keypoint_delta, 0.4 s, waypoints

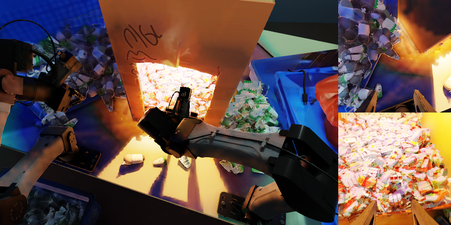R 47 609 351, 22 51 83, 97 -1 -25, 49. L -281 532 363, 34 82 46, 80 0 -60, 52. Camera 1107, 0 87 49, 100 0 0

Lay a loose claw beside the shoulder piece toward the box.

R516525547495498503511498496
